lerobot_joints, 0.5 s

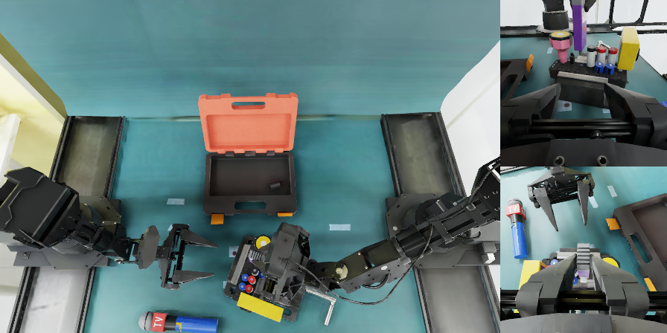R joints 25 2 25 -58 40 85, -93 -15 172, 27 71 -65, 94 -35 1, 16. L joints -23 20 68 -18 -81 1, -84 102 86, -8 -99 -12, -100 9 -1, 61. Camera -202 -7 873, 42 1 -91, 0 -100 -2
{"right_j1.pos": 25.5, "right_j2.pos": 2.4, "right_j3.pos": 24.9, "right_j4.pos": -58.2, "right_j5.pos": 40.1, "right_j6.pos": 85.0, "right_grip.pos": 20, "left_j1.pos": -22.7, "left_j2.pos": 19.8, "left_j3.pos": 68.0, "left_j4.pos": -17.9, "left_j5.pos": -81.3, "left_j6.pos": 0.6, "left_grip.pos": 79}

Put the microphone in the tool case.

{"right_j1.pos": 25.6, "right_j2.pos": 4.1, "right_j3.pos": 26.9, "right_j4.pos": -62.3, "right_j5.pos": 38.3, "right_j6.pos": 90.1, "right_grip.pos": 0, "left_j1.pos": -42.0, "left_j2.pos": 21.0, "left_j3.pos": 57.6, "left_j4.pos": -54.4, "left_j5.pos": -76.9, "left_j6.pos": 8.5, "left_grip.pos": 80}
